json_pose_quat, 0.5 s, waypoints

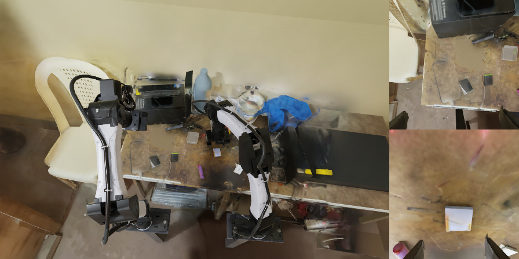R 340 -58 49, -15 -4 -99, 21 -98 1, 58. L 281 275 303, 48 0 -88, 1 -100 1, 92. Camera -150 32 970, 53 2 -85, 7 -100 2
{"right": {"position": [0.340, -0.058, 0.049], "rotation": [0.012, 0.991, 0.106, -0.078], "gripper": 0.058}, "left": {"position": [0.281, 0.275, 0.303], "rotation": [0.002, 0.968, 0.008, 0.250], "gripper": 0.092}}

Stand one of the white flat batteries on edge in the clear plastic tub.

{"right": {"position": [0.345, -0.060, 0.046], "rotation": [0.014, 0.991, 0.108, -0.074]}}
